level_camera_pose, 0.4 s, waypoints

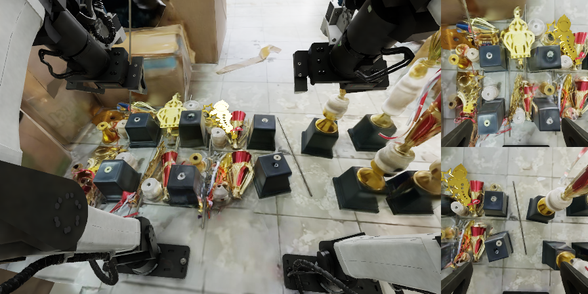R 187 242 336, 5 87 48, 100 -2 -6, 94. L -225 255 376, 4 90 44, 100 -1 -7, 94. Camera 550, -3 78 63, 100 4 0
R547560334505587548600498494094 L444564344504590544600499493094

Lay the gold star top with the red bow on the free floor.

R540567339501588548600499499035
